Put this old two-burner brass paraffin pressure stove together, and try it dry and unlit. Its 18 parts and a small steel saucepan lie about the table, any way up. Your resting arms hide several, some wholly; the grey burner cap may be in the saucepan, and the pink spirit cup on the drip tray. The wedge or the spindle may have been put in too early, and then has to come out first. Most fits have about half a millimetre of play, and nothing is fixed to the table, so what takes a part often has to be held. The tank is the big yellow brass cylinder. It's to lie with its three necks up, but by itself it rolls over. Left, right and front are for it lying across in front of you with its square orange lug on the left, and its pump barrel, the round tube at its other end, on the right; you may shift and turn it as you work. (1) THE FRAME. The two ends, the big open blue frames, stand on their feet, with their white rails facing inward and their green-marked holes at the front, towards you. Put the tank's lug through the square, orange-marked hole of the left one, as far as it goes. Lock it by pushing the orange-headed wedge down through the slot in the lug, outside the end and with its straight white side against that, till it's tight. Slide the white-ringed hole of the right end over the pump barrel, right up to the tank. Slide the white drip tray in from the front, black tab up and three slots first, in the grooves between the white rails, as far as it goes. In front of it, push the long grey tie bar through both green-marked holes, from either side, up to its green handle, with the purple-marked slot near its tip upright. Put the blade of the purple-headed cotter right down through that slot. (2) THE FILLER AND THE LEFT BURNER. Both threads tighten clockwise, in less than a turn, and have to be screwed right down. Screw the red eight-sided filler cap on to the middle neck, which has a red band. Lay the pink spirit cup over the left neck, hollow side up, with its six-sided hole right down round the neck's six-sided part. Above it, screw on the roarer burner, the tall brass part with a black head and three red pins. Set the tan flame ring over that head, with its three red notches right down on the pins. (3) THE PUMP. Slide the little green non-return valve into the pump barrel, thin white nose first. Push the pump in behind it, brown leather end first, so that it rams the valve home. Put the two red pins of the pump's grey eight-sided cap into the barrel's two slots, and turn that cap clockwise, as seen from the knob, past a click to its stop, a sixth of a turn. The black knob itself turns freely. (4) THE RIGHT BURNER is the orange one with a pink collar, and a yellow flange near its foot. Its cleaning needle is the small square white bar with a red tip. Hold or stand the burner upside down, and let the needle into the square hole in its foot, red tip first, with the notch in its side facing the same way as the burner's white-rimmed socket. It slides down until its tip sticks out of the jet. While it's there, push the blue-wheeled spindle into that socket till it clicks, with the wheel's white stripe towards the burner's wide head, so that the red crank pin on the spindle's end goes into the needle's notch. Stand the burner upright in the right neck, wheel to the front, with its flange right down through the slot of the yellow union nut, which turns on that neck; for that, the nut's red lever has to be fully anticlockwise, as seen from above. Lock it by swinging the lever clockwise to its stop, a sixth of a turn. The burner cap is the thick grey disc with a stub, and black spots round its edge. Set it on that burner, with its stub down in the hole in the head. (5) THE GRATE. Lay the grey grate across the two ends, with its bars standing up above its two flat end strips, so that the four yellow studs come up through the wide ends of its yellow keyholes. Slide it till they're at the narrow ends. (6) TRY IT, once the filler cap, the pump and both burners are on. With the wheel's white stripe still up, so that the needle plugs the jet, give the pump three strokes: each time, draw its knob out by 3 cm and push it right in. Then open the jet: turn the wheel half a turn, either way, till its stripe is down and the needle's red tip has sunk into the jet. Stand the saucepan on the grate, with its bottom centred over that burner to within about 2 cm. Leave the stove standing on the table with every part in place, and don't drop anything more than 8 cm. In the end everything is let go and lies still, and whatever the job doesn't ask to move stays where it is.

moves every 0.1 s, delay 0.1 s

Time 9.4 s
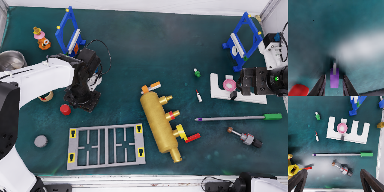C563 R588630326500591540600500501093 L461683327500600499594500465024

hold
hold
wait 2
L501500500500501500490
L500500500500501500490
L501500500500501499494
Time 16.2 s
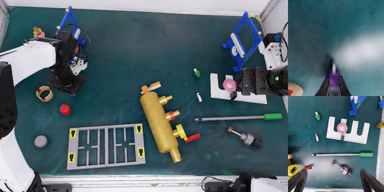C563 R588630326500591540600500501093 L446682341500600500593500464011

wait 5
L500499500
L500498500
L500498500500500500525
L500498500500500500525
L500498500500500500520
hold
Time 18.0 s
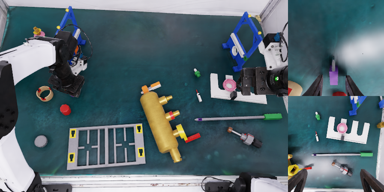C563 R588630326500591540600500501093 L446681341500600498593499464035

L500474501
L499483499
L500488500
L500488502
L500488503503500500500
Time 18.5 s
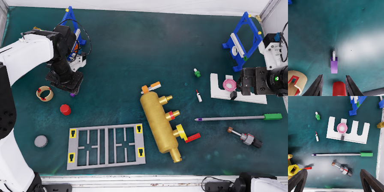C563 R588630326500591540600500501093 L446676340500600497593499464035

L500489504503500500500
L500491504503500500500
L500496502
hold
hold
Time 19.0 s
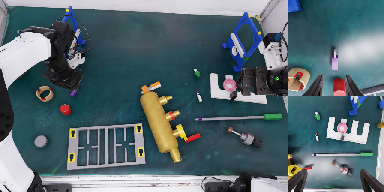C563 R588630326500591540600500501093 L446673341500600500593500464035

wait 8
L513500491501497501500
L525499484502495502500
L534496479503492503500
L539494478505491503489
L535494477506488503489
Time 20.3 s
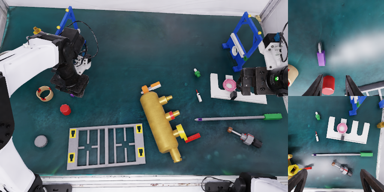C563 R588630326500591540600500501093 L453673335499600500594501465033

L530496476506486503493
L528497475506485503500
L527497474507485502500
L526498473507485502500
L524498471508484501500
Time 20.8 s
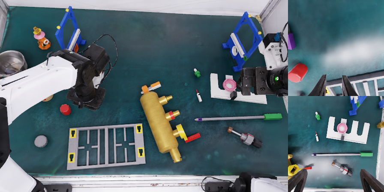C563 R588630326500591540600500501093 L467672323496600505596506474024

L523498470509484500500
L521499469509483500500
L518499468510483499500
L516500469510482498500
L513501470510483497500
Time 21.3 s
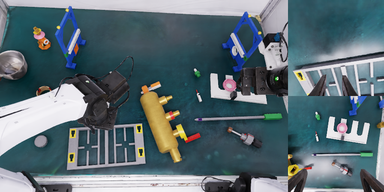C563 R588630326500591540600500501093 L477671308495599513599507486024

L509500481508485498500
L506501485507486497500
L504501488507488497500
L502502486506489498500
L503500488506491498500
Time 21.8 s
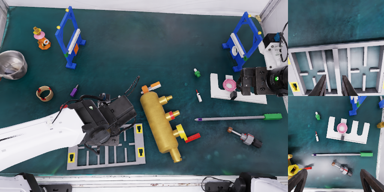C563 R588630326500591540600500501093 L480672297497598519600504498024

L503501491506491498500
L501501494505492499500
L501501495505493499500
L501500496504494499500
L500501495504495499500
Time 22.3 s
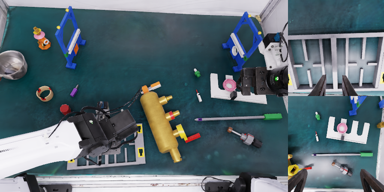C563 R588630326500591540600500501093 L481672292498598522600501504024

L500500495504495500500
L500500498504496500500
L500500501503496501500
L498500503503497501500
L498500503503498501500
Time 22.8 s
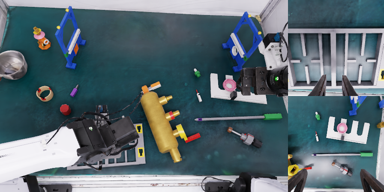C563 R588630326500591540600500501093 L482672290499597523600499507024

L498500502503498501500
L499500502503498501500
L499500502
hold
hold
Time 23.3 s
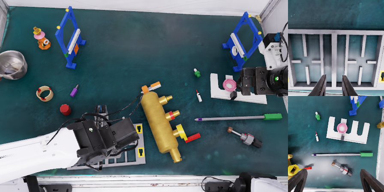C563 R588630326500591540600500501093 L482672291499597526600499509024

hold
hold
L500509501
L499516503
L499518504
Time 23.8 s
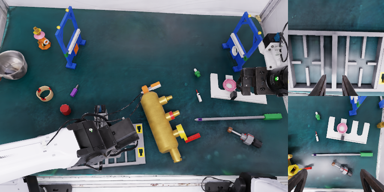C563 R588630326500591540600500501093 L481673291498596527600499509024

L501517505
L502515506500500501500
L502513506
L501512505
L500511505
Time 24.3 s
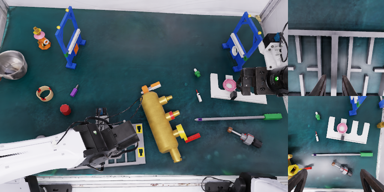C563 R588630326500591540600500501093 L481679291498596526600500510024

L499511505
L498510505
L498508504
L499507504
L499506503
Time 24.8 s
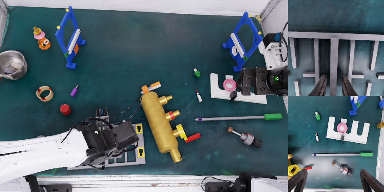C563 R588630326500591540600500501093 L482681292498596527599499510024

L498505502
L498504502
L497504502
L497504502
L497504501499501502493
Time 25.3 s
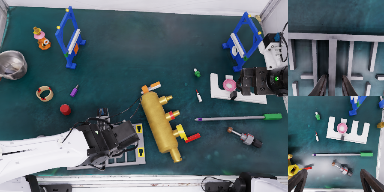C563 R588630326500591540600500501093 L482682293498596527599499510024

L498503500499501502493
hold
hold
hold
hold
